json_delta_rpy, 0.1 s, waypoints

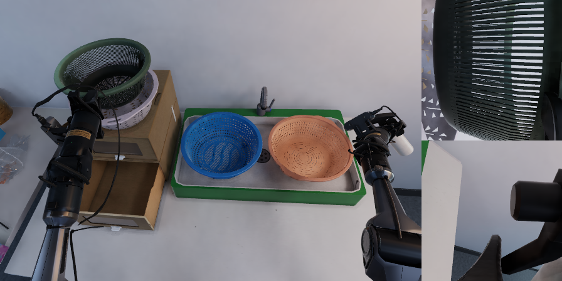R 556 -455 234, 73 -52 -44, 4 -62 78, 67. L 437 361 470, 99 16 0, 0 -1 100, 7. Camera -6 -2 889, 60 11 -79, 9 -99 -6

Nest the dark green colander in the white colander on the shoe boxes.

{"right": {"position": {"x": -0.5, "y": -0.5, "z": 0.2}, "rotation": {"roll": 0.5, "pitch": -0.6, "yaw": -0.5}, "grip": 0.66}, "left": {"position": {"x": 1.4, "y": -2.2, "z": -16.3}, "rotation": {"roll": -0.2, "pitch": -0.6, "yaw": -1.3}, "grip": 0.00}}
